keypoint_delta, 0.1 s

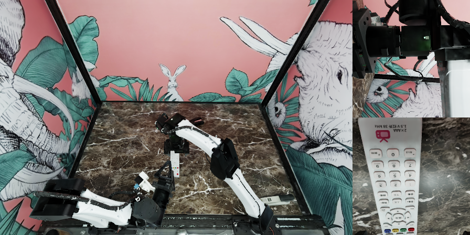R 14 815 434, 8 100 -6, 100 -8 -1, 75. L -18 654 284, 27 -3 96, -10 -100 0, 80. Camera 889, 1 77 64, 100 -1 0

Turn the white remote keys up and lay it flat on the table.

done
